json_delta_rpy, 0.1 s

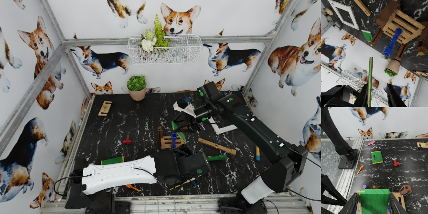R 250 -8 316, -12 87 -47, 99 7 -13, 47. L 173 -23 264, 76 -20 -61, -19 84 -50, 29. Camera -130 61 891, 64 -1 -76, -3 -100 -1

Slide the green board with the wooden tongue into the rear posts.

{"right": {"grip": 0.00}, "left": {"position": {"x": 0.8, "y": -2.4, "z": -1.2}, "rotation": {"roll": 0.3, "pitch": -0.4, "yaw": -0.4}, "grip": 0.29}}
